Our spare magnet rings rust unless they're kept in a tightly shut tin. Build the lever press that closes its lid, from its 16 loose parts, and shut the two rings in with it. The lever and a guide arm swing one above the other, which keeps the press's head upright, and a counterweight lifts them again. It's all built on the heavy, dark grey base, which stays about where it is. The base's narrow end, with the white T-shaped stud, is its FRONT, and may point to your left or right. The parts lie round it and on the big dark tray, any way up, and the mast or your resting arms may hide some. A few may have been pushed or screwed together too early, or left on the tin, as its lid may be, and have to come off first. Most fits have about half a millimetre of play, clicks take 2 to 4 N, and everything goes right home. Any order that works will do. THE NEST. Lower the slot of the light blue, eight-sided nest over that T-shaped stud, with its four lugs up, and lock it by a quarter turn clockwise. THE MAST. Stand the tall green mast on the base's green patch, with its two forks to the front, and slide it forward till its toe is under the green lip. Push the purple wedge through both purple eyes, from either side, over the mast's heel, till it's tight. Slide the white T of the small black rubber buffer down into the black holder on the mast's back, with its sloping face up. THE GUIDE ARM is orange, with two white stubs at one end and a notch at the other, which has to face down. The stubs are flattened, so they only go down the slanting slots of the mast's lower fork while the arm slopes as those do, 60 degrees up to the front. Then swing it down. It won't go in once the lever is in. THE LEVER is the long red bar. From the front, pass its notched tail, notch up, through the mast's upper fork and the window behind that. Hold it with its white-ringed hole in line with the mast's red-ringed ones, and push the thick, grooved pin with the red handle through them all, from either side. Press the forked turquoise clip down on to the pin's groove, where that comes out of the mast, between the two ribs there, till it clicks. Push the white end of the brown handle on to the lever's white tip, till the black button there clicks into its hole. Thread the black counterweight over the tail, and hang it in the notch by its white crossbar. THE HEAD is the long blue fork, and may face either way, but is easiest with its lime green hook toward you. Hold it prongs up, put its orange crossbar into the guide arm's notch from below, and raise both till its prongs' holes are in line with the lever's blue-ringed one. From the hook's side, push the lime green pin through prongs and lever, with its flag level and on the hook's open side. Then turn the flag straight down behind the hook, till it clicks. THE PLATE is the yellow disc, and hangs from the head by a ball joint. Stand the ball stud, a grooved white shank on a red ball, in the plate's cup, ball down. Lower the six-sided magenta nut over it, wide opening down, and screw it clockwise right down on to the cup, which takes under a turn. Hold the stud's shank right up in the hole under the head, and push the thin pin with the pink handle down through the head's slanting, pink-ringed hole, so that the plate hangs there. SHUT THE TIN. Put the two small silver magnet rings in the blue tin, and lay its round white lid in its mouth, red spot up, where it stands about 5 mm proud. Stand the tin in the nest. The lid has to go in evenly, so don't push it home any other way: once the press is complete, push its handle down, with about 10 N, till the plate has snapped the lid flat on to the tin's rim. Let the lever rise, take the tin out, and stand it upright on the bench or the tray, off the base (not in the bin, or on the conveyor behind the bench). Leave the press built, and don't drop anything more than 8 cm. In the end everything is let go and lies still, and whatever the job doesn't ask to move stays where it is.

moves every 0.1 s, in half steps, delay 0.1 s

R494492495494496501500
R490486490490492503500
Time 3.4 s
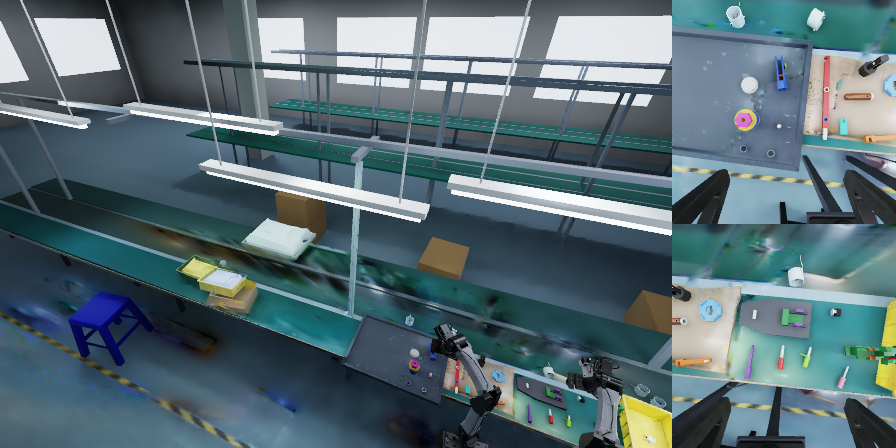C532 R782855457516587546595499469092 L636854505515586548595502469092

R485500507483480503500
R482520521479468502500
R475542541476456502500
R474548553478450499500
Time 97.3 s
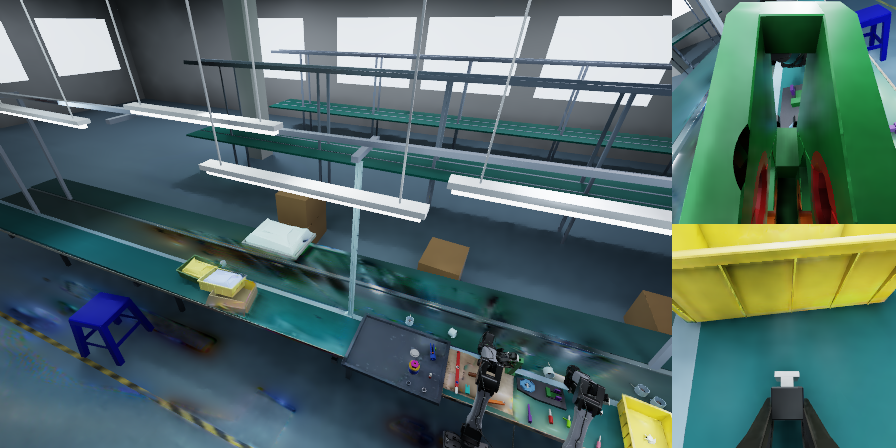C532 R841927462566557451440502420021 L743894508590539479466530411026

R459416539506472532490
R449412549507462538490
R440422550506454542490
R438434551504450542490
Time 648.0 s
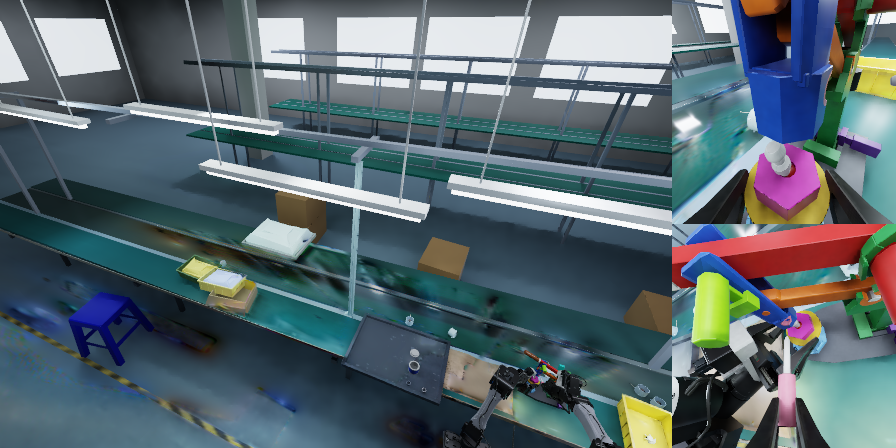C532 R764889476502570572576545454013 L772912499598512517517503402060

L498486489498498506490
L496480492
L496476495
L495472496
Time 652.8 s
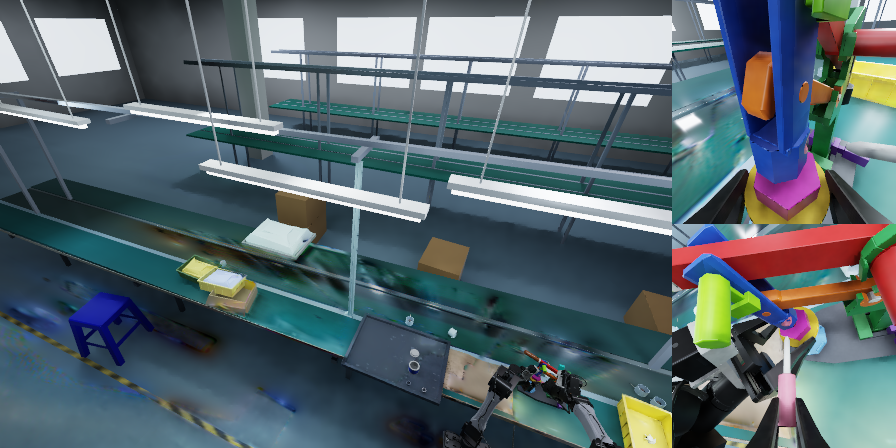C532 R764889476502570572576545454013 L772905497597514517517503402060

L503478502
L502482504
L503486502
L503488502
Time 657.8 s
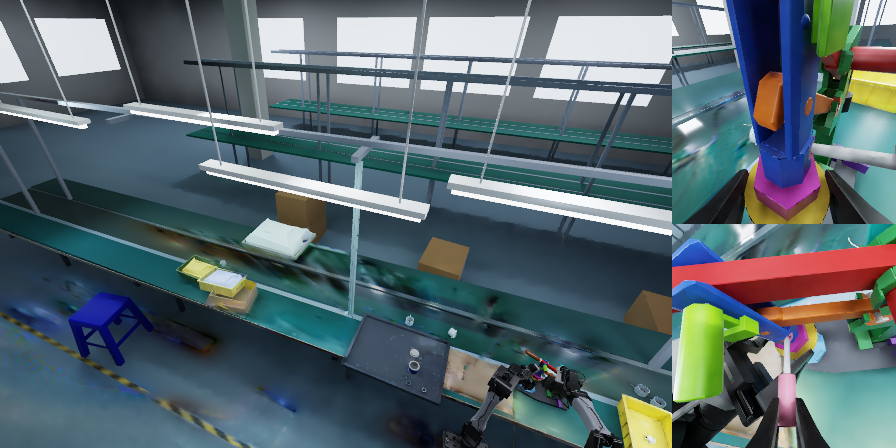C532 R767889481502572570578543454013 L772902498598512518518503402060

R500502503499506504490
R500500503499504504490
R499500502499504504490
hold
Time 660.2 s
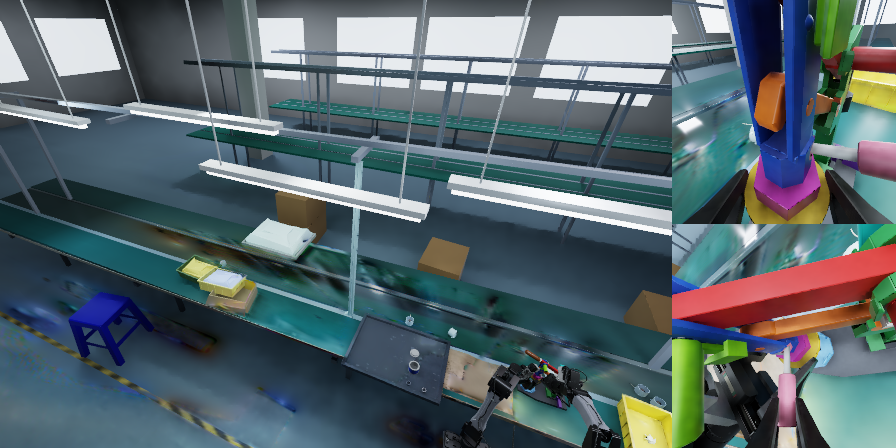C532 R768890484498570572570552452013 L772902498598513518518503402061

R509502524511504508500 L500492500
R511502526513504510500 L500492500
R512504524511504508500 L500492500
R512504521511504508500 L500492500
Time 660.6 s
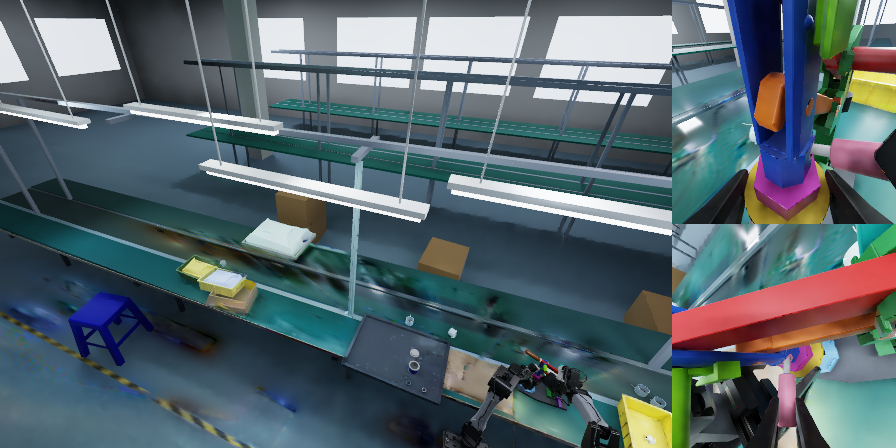C532 R769891486496568573567556451013 L772902498598513518518503402061

R510502517511502506500 L500492500
R509500512508502503500 L500492500
R507500508507500500500 L500492500
R507500508508500499500 L500492500
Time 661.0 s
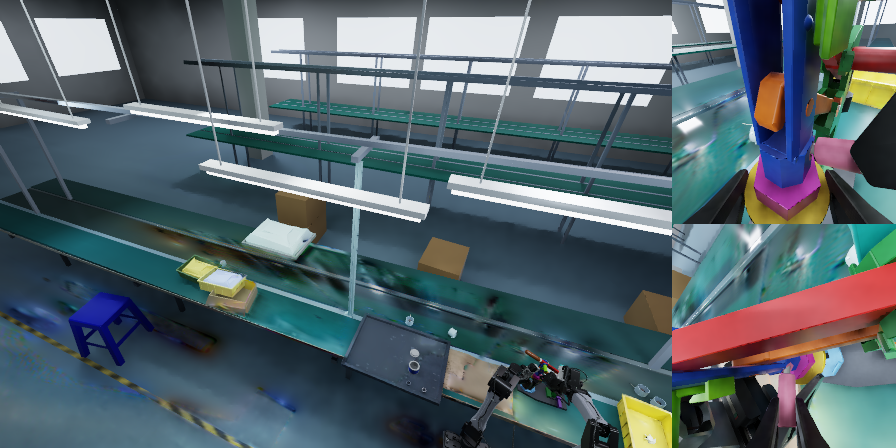C532 R770892488495567574564559451013 L772902498598513518518503402061

R507500508508500499500 L500494500
R505500506508500499500 L500494500
R505498506507500498500 L500494500
R505498506 L500494500
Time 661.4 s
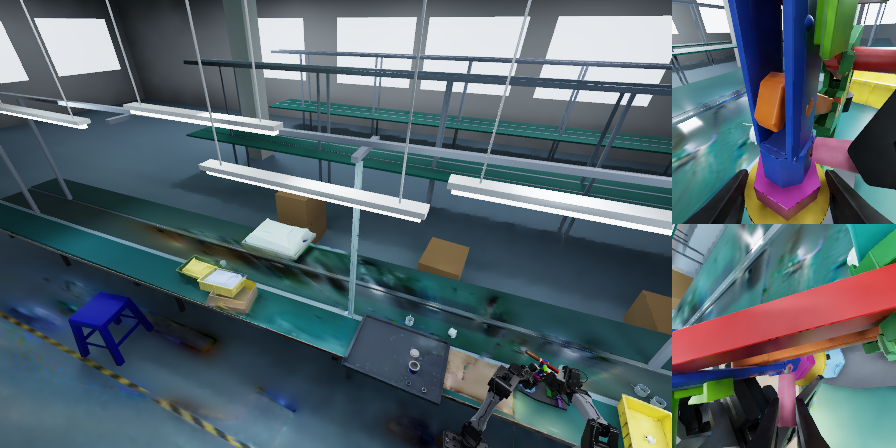C532 R770892488494566575564560452013 L772902498597513518518503402061

R505498504 L501494498
R505498504 L501494498
R503496502 L501494498
R503496502 L502494497
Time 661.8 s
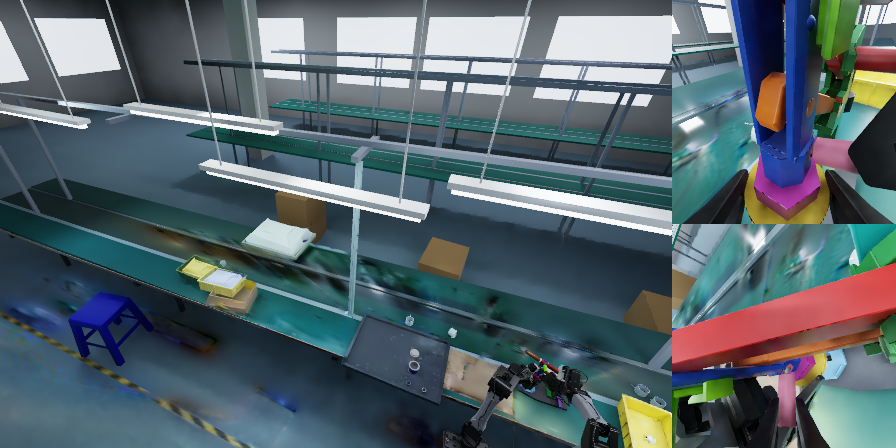C532 R770892488494565575564561453013 L772902498597513519519503402061

R503496502 L502494497
R503496502 L502494497
R503496502 L502494497
R503496502 L501494496
R503496502 L501494496
R503496502 L501494498
R502498504 L501494498
R499500504500500500500 L501494498
R501502506 L501494498
R501502508 L501496498
R501502508 L501494498
R501502508 L501494498
R501502508498500499514 L501496498
R501502508498500499510 L501496498
R498502503497500500505 L501496498
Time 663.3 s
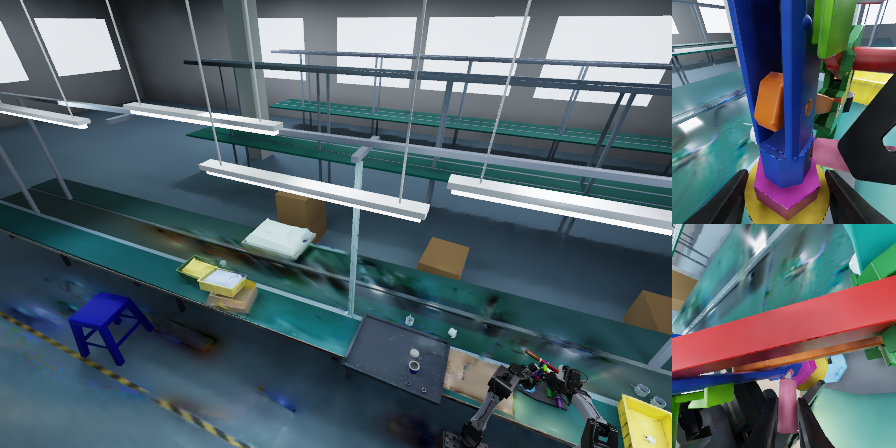C532 R771892490495564577564561454021 L772902498598513518518503402061

R489506492494496505500 L500496503
R487506488491496506500 L500496503
R487508488491496506500 L500496503
R488510486491498506500 L500496503
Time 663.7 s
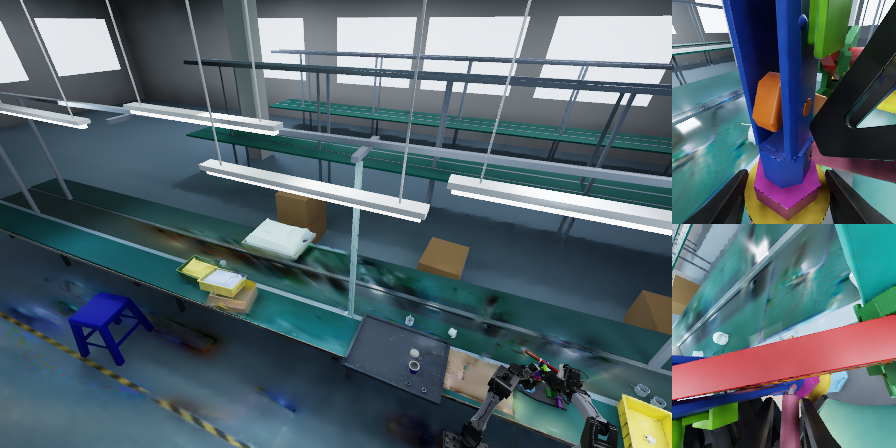C532 R772891491497562578565561454023 L772902497598513517517503401061

R489516484491498506500 L500496503
R491514486491498506500 L500496503
R491510488494498505500 L500496503
R493506492 L500496503
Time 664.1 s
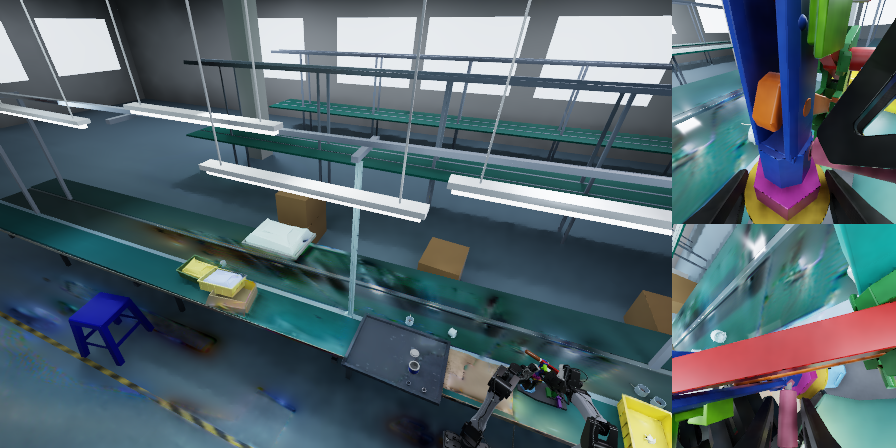C532 R771892490496565576564560452023 L772902497598513517517503401061

R494500498 L500496503
R494498501 L500496503
R496498502 L500496503
R499496502 L500496503
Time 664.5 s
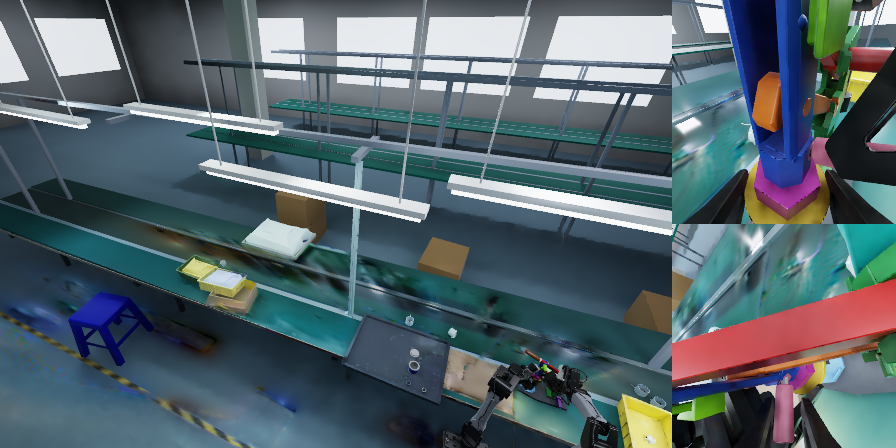C532 R771893489495566575564560452023 L772902497598513517517503401061

L499496504
L499496504
L500496503
L500496503
L500496503
L499496502
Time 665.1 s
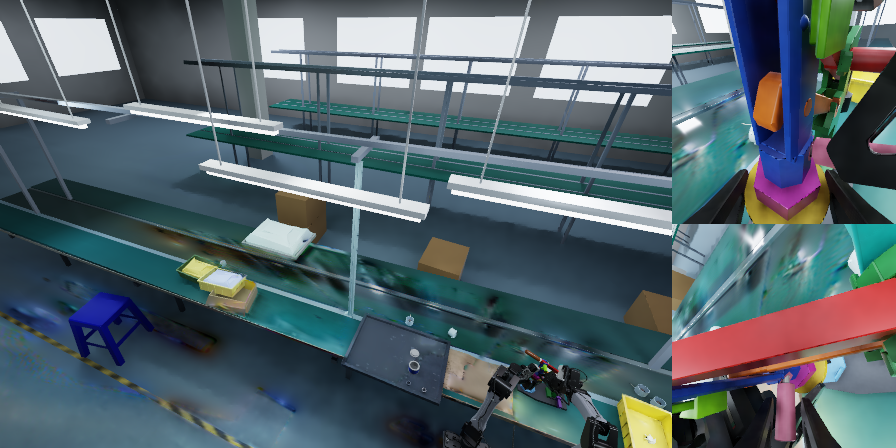C532 R770893489494566575564560452023 L772902498598513518517503402061

L500496500
R498498499 L500498500501500498490
R496500495500500500500 L500502500500502500490
R496498492
R495498486
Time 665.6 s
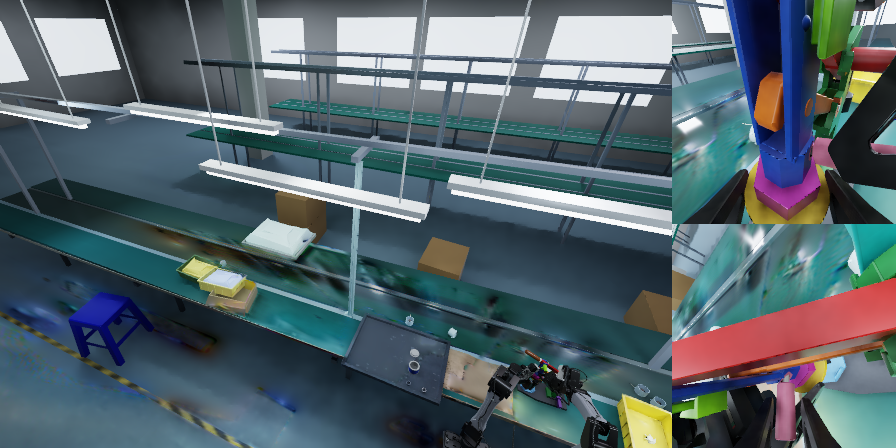C532 R770893489494566575564560452023 L772902498598513518518503402061

R491496481
R489498474
R486502465496500502500
R484510458492500504500
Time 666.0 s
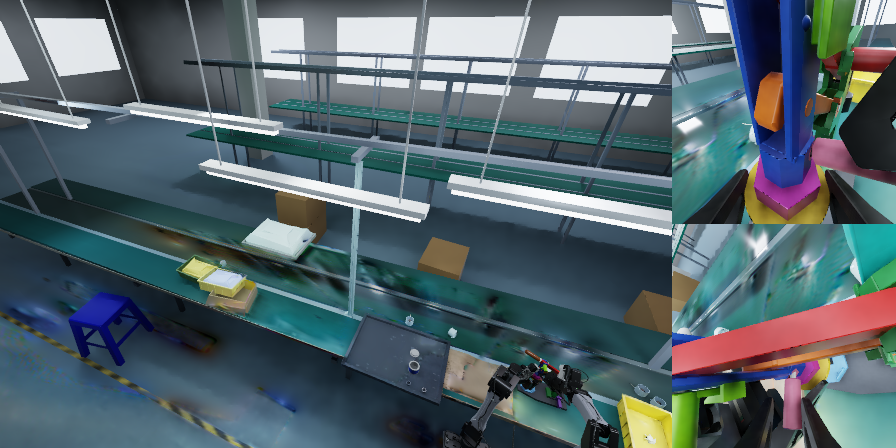C532 R770889489495564577564561454023 L772902498598513518518503402061

R480516450489500504500
R476520448489500504500
R478524452489500504500
R482524457489500504500
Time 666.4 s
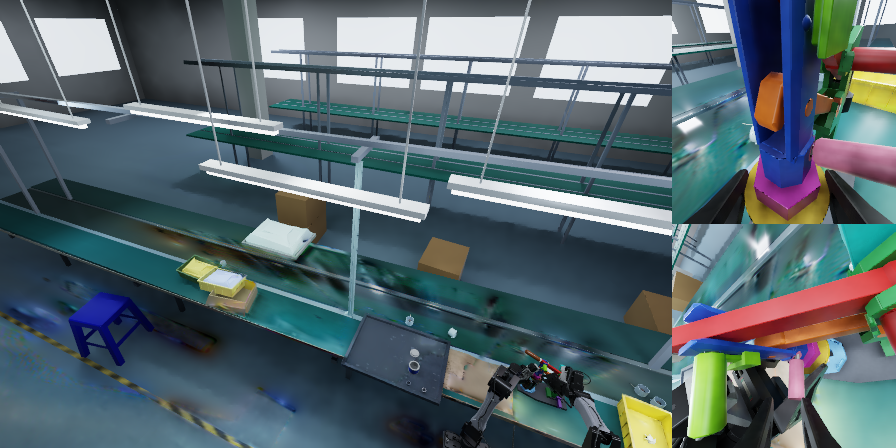C532 R768886484495563577565561454023 L772902498598513518518503402061

R486524462490500503500 L501502498
R486524465490500503500
R486522465492500504500 L500504500
R488522469493500502500 L500504500
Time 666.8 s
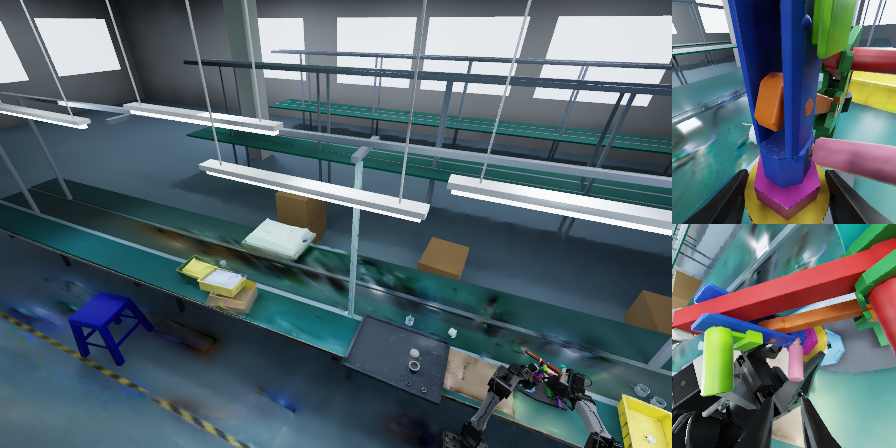C532 R767885481495563577565561454023 L772902498598513517517503402061

R490526473492500504500 L500506500
R491530478490500503500 L500508500499500502490
R493530482490500503500 L500510500
R492530484490500503500 L499510502
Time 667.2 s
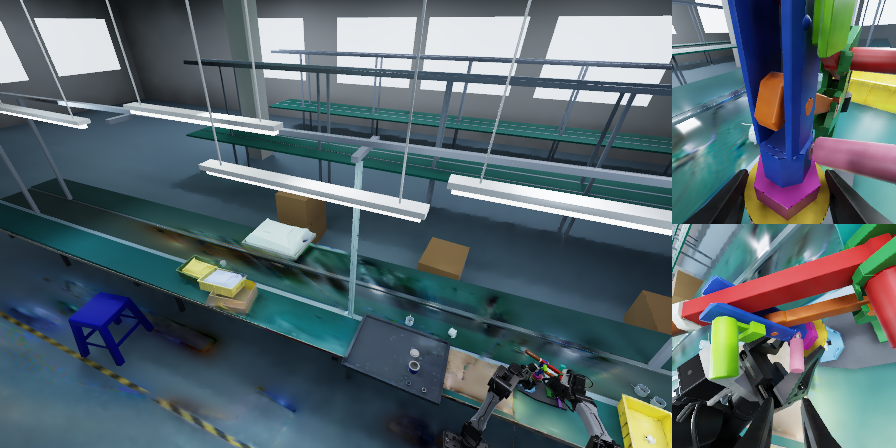C532 R766885479495563577565561455023 L772902498598513517517503401060

R495528484492500504500 L497512500
R495524486493500502500 L497514500500498503490
R497512490 L497514500
R498504496 L497514500
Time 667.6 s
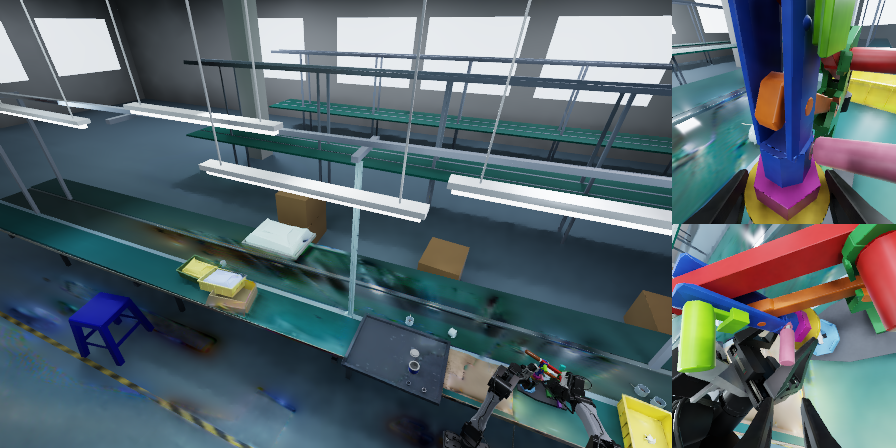C532 R765888478494566575564560452023 L772902498598513517517503401060

L497514500
L497514500
L497512500
L497512500
L497512500
L497512500
